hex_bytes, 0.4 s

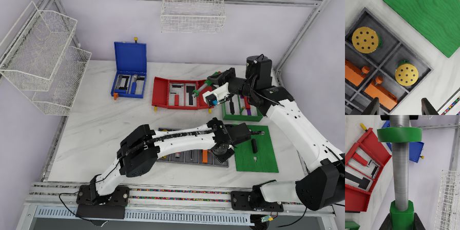R 157 562 484, -66 46 59, -33 -89 33, 22. L 210 767 276, 23 96 14, 60 -2 -80, 48. Camera 853, 2 86 51, 100 -2 0

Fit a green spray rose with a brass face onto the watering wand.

800800800800800800FFF8808478267F580E8107DA
